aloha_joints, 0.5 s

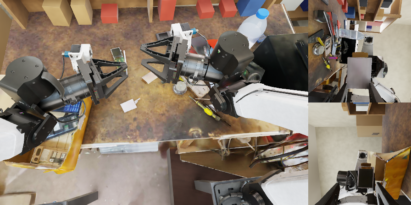R joints 20 96 42 53 -51 89, 351 -44 218, 33 94 -1, -1 -1 -100, 57. L joints -28 91 38 46 40 -89, 323 16 203, 36 -93 -10, 10 -7 99, 35. Camera 86 -17 590, 36 -8 -93, -11 -99 4
[-0.486, 1.591, 0.668, 0.795, 0.706, -1.558, 0.37, 0.350, 1.674, 0.728, 0.922, -0.883, 1.556, 0.61]

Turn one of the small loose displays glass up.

[-0.481, 1.655, 0.667, 0.969, 0.741, -1.583, 0.33, 0.373, 1.710, 0.738, 0.953, -0.846, 1.569, 0.61]
